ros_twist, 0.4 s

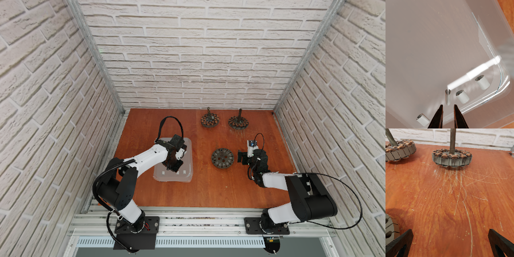R 370 -274 74, 89 -2 -46, 2 -100 8, 92. L 272 146 59, 13 -9 -99, -56 -83 0, 13. Camera -117 58 886, 63 -1 -78, 0 -100 2

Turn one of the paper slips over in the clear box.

right_twist: {linear: {x: 0.000, y: 0.000, z: 0.000}, angular: {x: 0.00, y: 0.00, z: 0.00}}
right_gripper: {position: 0.092}
left_twist: {linear: {x: -0.010, y: 0.009, z: -0.025}, angular: {x: 0.02, y: 0.04, z: 0.02}}
left_gripper: {position: 0.019}
